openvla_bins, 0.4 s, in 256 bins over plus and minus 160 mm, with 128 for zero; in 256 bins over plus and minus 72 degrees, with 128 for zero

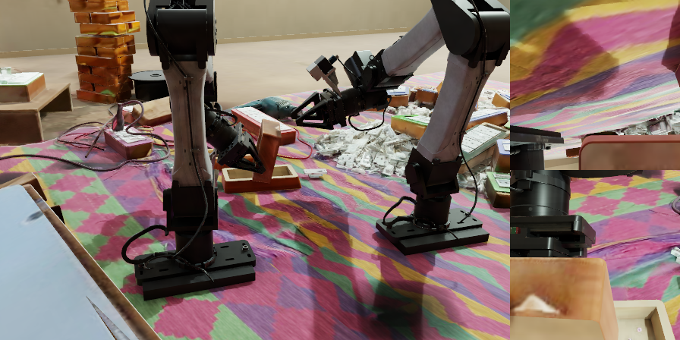R 97 -115 1018, -95 30 -2, -14 -39 91, 48. L 10 -6 986, 73 60 33, 2 -50 87, 11. Camera 462, 0 -92 -38

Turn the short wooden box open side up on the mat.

156 97 141 134 142 117 108 129 122 130 149 141 167 0
